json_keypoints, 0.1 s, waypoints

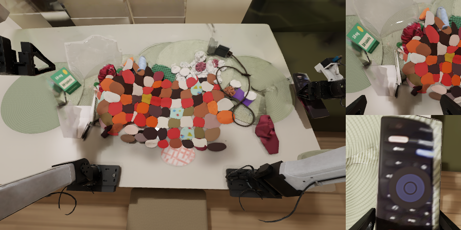R 342 -569 75, 33 2 -94, 5 -100 -1, 73. L 270 356 308, 46 1 -89, 0 -100 -2, 95. Camera 54 -8 559, 35 2 -94, 3 -100 -1
{"right": {"points": [302.6, -571.8, 188.3, 340.3, -522.9, 75.4, 344.7, -615.8, 74.9]}, "left": {"points": [214.4, 354.8, 414.9, 269.4, 299.0, 307.5, 269.9, 413.5, 309.2]}}

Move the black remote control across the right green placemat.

{"right": {"points": [332.3, -550.7, 198.4, 370.3, -507.6, 85.3, 373.6, -589.5, 84.9]}, "left": {"points": [214.4, 354.8, 414.9, 269.3, 298.9, 307.5, 269.8, 413.5, 309.2]}}
